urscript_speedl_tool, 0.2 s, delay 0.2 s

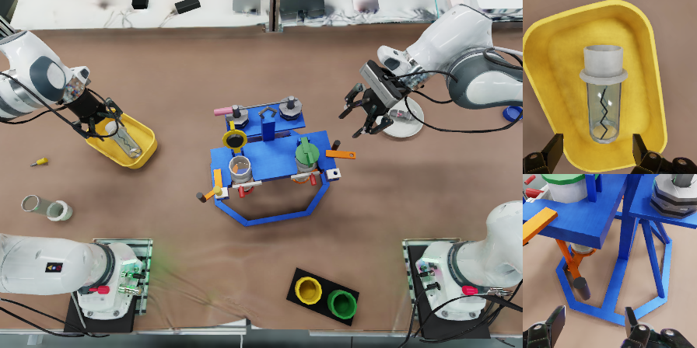R 230 694 385, -55 78 -30, -45 2 89, 64. L -517 812 438, 16 97 -18, 73 0 69, 72. Camera 934, -2 94 33, 100 2 0

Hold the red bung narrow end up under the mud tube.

speedl(in_tool([-0.002, -0.001, 0.043, 0.01, 0.00, 0.01]), a=5) # right
rq_move(62) # right
speedl(in_tool([0.000, 0.000, 0.000, 0.00, 0.00, 0.00]), a=5) # left
rq_move(40) # left
